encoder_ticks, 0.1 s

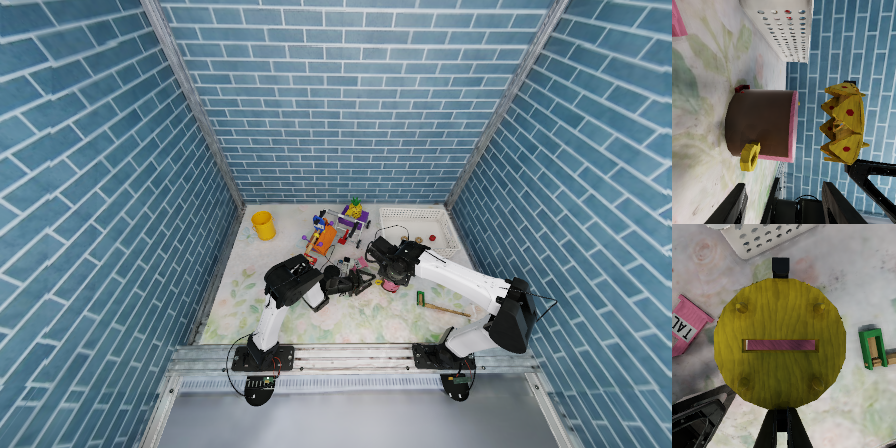R joints 45 85 69 -66 21 71, 239 -144 139, 34 -15 -93, -46 -89 -3, 10. L joints -46 120 35 76 30 -85, 253 -74 69, 24 -96 -15, 4 -14 99, 53. Camera -138 74 864, 65 -1 -76, -1 -100 1
2562,3011,2830,1300,2283,2860,10,1527,3416,2442,2909,2391,1080,53

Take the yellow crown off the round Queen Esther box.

2499,2972,2892,1197,2235,2823,0,1527,3416,2442,2909,2391,1080,52
